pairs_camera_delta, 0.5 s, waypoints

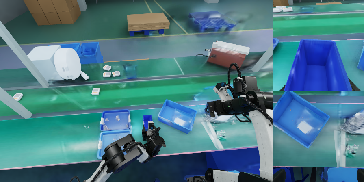R 398 92 624, -1 25 97, 100 -9 3, 94. L 85 243 862, -7 -60 80, 100 -6 4, 62. Camera 850, -3 -68 -74

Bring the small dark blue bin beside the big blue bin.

R: position x=+0 y=+0 z=+0 | L: position x=+2 y=+5 z=+9 rotation rx=+0.4 ry=+0.3 rz=+0.0 grip=-1
